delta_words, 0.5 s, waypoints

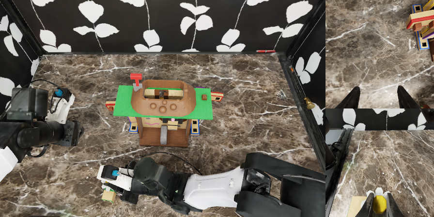R -159 631 146, -91 39 15, 16 -1 99, 20. L -276 567 280, 8 87 49, 98 1 -18, 56. Camera 712, -1 85 53, 100 1 0

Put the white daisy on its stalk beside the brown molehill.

R right 79 up 212 away 13 tipaway 26 close 20 L open 1
